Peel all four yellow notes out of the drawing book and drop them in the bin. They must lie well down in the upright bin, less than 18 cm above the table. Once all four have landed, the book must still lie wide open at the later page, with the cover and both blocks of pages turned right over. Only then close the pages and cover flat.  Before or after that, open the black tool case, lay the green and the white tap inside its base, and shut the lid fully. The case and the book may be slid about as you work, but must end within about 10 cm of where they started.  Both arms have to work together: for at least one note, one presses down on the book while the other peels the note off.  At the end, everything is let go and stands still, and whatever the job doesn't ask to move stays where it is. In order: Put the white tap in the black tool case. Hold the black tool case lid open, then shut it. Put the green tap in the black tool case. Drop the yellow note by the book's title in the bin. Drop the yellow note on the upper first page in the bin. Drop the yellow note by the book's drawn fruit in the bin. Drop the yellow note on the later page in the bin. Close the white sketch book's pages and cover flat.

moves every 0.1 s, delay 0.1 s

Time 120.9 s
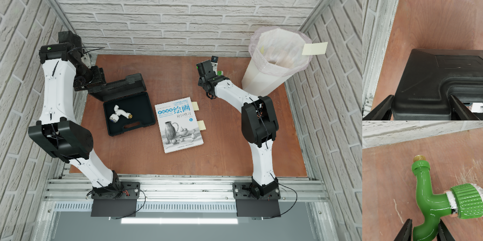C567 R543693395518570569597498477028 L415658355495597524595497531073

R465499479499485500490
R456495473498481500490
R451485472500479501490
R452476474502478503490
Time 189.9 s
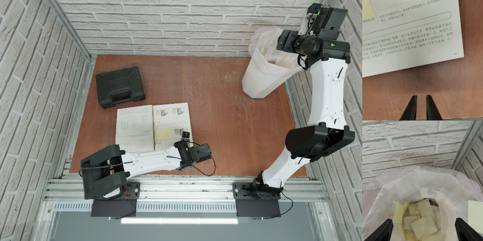C567 R610625390514559579599499483078 L506703286501598518599501487015

L509517507499500497500
L504520507
L501518510
L501514512
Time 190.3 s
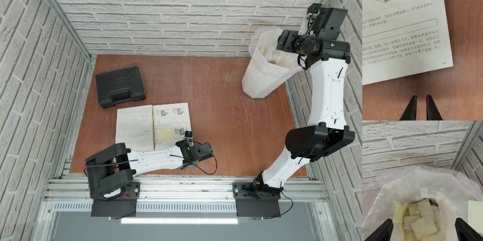C567 R610625390514559579599499483078 L510706288505598519599497487015

R494502495499497499500 L502510515
R489503490498494498500 L505506517
R479506480497489496500 L509504521
R470507475496484494500 L511503524
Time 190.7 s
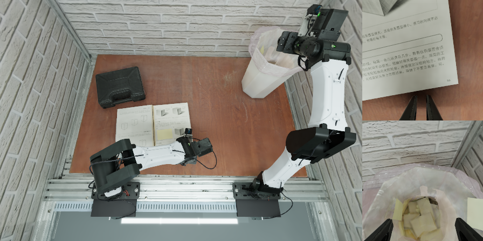C567 R610625388513560579599498485078 L510708292504598518599498488015

R465508472495481493500 L510504525
R459507474496478493500 L509505528
R457511473494476493500 L508505530
R458515472493476493500 L507504532
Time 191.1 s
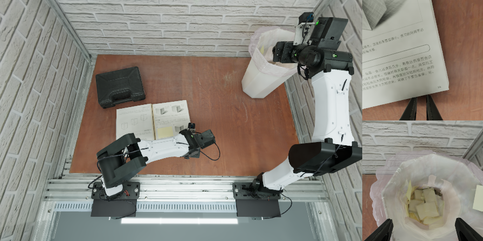C567 R601625378505562578600491501078 L514708298505599516599497487015

R459517471492476493500 L505504528
R459520469490476493500 L503504524
R458520468490475493500 L500505517
R458520467490475493500 L498505512
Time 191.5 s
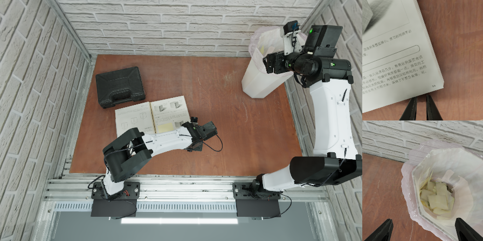C567 R589626368492566574595484525078 L517708305506599516599496487015

R458522466489475493500 L495492507
R459522466489476493500 L494478504
R459524466489476493500 L491468510502504500500
R459525466489476493500 L489461516504510498500
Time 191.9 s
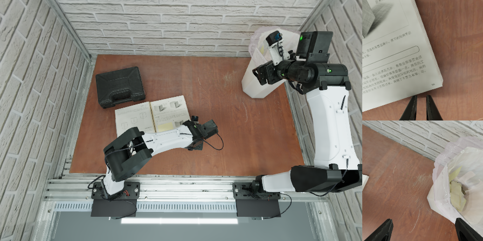C567 R577628359481572567586479547078 L517705306505599516599497485015

R459526466489476493500 L487466526506517495500
R459526467489476493500 L487474533507522494500
R459528468489477493500 L488485535506525493500
R460529468489478493500 L490493534506528493500
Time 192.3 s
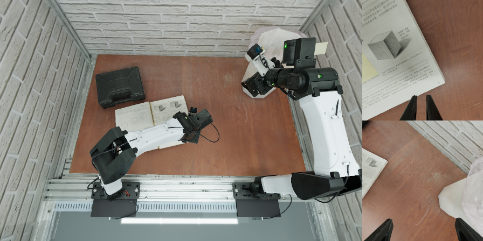C567 R564633350473577557571476566078 L512696315512597520595494470015

R460531470489478492500 L494494533506530492500
R461531471489479492500 L497491533507531490500
R463532474489480492500 L499488534508532489500
R464535476489481492500 L499487534509532488500
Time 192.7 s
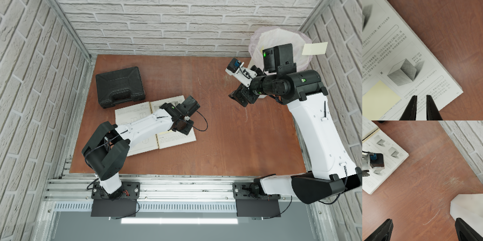C567 R551638342466582546553476582078 L506696326522596519584491447015

R465539479489482491500 L500487534509532488500
R464544482488482490500 L500488534509532488500
R465547485488482490500 L502489535509532487500
R465547486489483490500 L504490537509532487500
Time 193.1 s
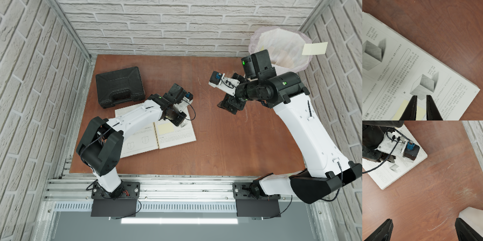C567 R541643337464586536537478590078 L502694335533593518569489429015

R466547487490484490500 L504496538509532487500
R465546488491484491500 L502499536508533488500
R465546492491484492500 L501502534507533488500
R466547494492485492500 L500502532507533488500
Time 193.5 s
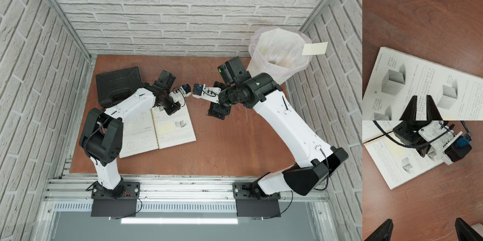C567 R528654332465591523518482597078 L499693350547587514544490411015

R466547496492485492500 L498506529506533488500
R465545496493485493500 L497509527506532488500
R464543497494485493500 L498514521504529489500
R464541498494485494500 L498518516503526490500
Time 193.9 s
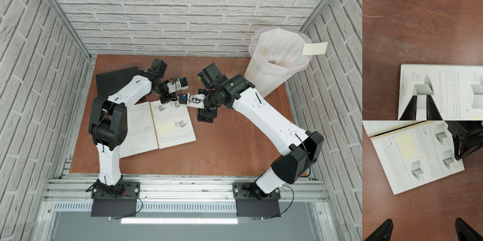C567 R518667331469594513503488599078 L497695363556582506518495402015

R464540497494484494500 L499520511502524491500
R464541496494484494500 L501514504500517492500
R465542494493484493500 L502508498499511493500
R467541493493485493500 L503502494498507494500
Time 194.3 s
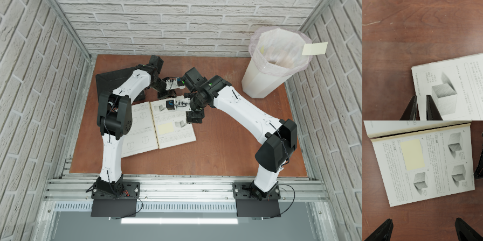C567 R506676332471596506488490599078 L495700368559580499500498400015

R477534492493489494500 L504500496498504494500
R484532489493490494500 L503500497498503494500
R487529489493491494500 L503500498497502495500
R486528489493492494500 L502501499497501496500
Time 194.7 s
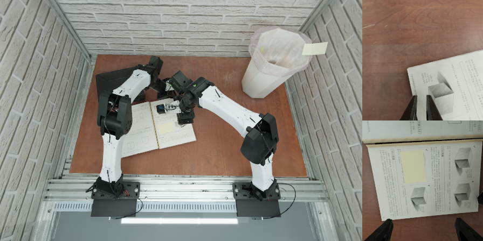C567 R499682333472596504479490597078 L496699367562579497497498400015

R488529487492492494500 L501503500498500497500
R492528486492493493500 L500503499
R495526486492494494500 L500502498
R496525486492494494500 L500502499
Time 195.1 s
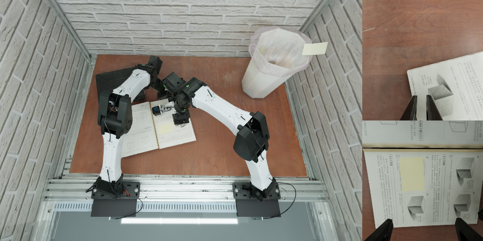C567 R495685334474596502474491596078 L497699367564577495496497400015

R496525486492495494500 L499503499
R495525486492495494500 L499503499
R495525485492495494500 L499503499
R498524484492495494500 L499502499
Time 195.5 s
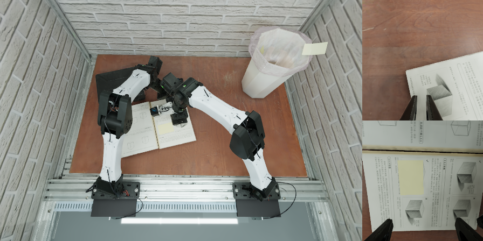C567 R493687334474597501472492596078 L496700366564577495496496400015

R500522485492496494500
R502520485492497495500
R502519486493497495500 L500498502
R502519486493498495500 L500498502
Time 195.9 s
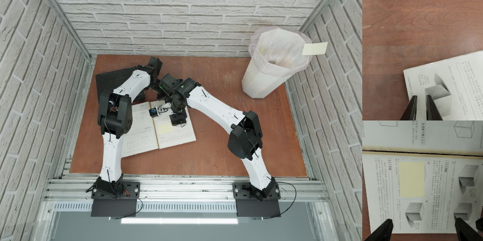C567 R492688333475597500470492595078 L496701366564577494496495400015

R502519486493498495500 L500498501
R502518487493498495500 L500498501
R501513490495498497500 L500498501
R501505494497499499500
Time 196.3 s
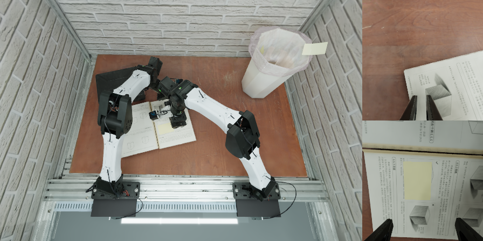C567 R492692331479598495468498595078 L496701366564577494496496400015

R500498499
R500497500
R500497501
R500497501
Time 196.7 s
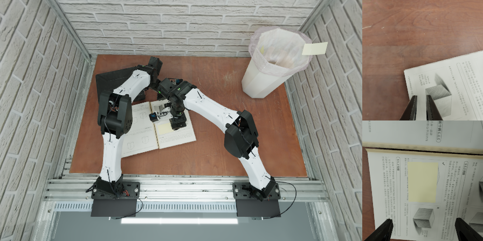C567 R492693330480598492468501595078 L496701366564577494496496400015

R500497501
R500497501
R500497501
R500497501
R500497501
R500497501
R500497501 L502505499
R500497501 L504512498
R496498504502500502500 L504516497
R493500508504500503500 L504518497
R491506509504501504500 L503516499
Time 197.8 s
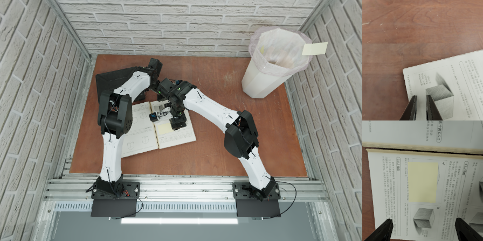C567 R492693330480598493468500595078 L496703366563577495497496400015

R490513509504502504500 L502516499
R492522503502503502500 L502518499
R494529498501504500500 L502520498
R493530496500504500500 L502518497
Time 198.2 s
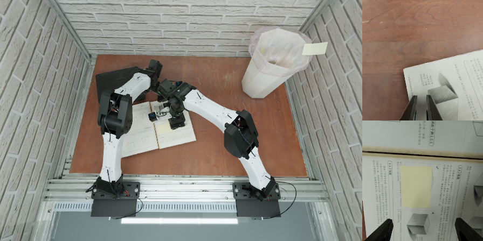C567 R491697331477597495469498595078 L496705367564577497497499400015

R492529495 L501518496497500501500
R493526496500502500500 L501518495496500501500
R496527496 L501517495496500501500
R498525496499502497500 L501517494496500501500
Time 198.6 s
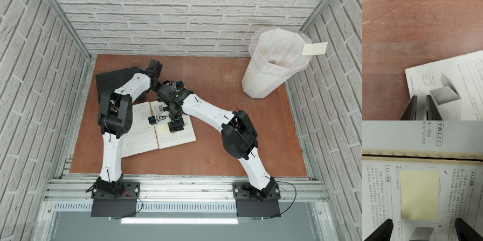C567 R489702329476597495470497595078 L496705367564577498498499400015

R500526494498502496500 L501516495496501501500
R500523495498501496500 L501514495497501501500
R501523495498501496500 L501511496
R502522496498501496500 L501510496
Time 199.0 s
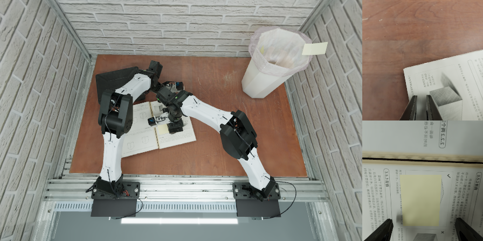C567 R489704328477597495470498595078 L497707367564576497498498400015

R502521497498501496500 L501510495
R502520497498501497467 L500510496
R502520497498501497467 L500510496
R502517497499501497482 L499510496
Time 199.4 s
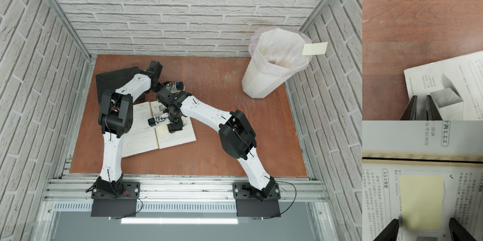C567 R489706328478597494470499596046 L497707367565576497497499400015

R502512498 L499509496498500502500
R502512498 L499510496498500502500
R502512498 L499510496498500502500
R502511498 L499510496498500502500
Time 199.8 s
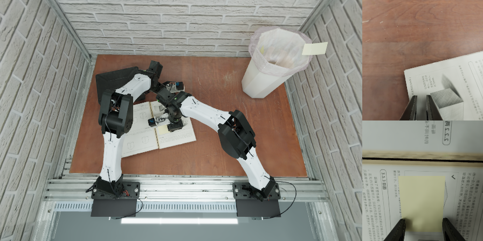C567 R489706328478597494471500596045 L497707367565576497497499400015

R502511498 L499510496498500503500
R502512498 L499510496498500503500
R502511498 L499510496498500503500
R505504496499500495500 L499510496498500503500
R508497494498500493500 L499509496498500503500
R507487492498500493500 L499510496498500503500
R507480491497500494500 L499510496498500502500
R507475489497499495500 L499509496498500503500
R506474490497499497500 L499509496498500503500
